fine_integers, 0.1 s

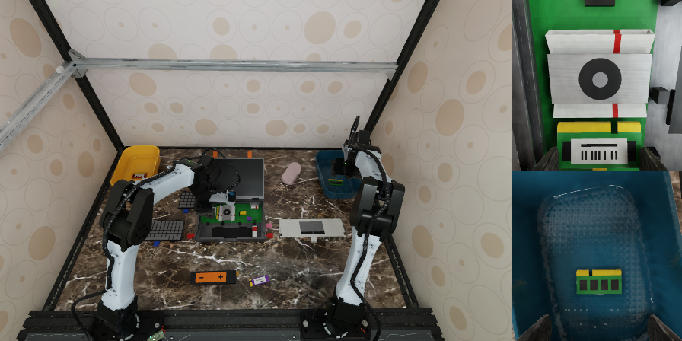R 521 -429 92, 42 -4 -91, -11 -99 -1, 75. L 378 93 40, 0 -21 -98, -100 0 0, 59. Camera -129 -50 875, 65 -2 -76, -1 -100 2
52058,-42888,9212,30461,-1700,6802,7508,37793,9270,4000,21066,-21120,2171,5891

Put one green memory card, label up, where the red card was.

52050,-42885,9201,30463,-1711,6798,7598,37606,9033,3921,21086,-21100,2157,5330
